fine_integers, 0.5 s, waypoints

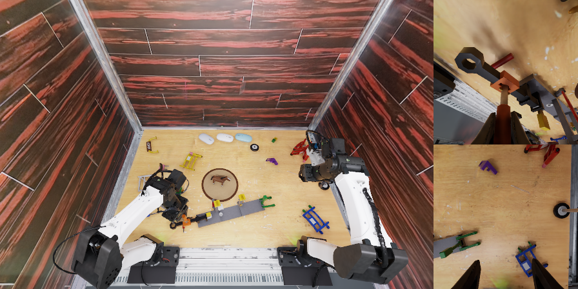R 263 -329 233, 38 0 -92, 0 -100 0, 59. L 132 196 104, -13 -25 -96, 87 -50 1, 15. Camera -114 51 911, 62 0 -78, 0 -100 0
26337,-32897,23279,-30775,48,-6095,5934,13168,19581,10366,25735,14858,-3625,1518

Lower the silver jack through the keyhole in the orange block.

26331,-32896,23276,-30777,47,-6069,5956,13213,19662,9154,25816,14952,-3733,0
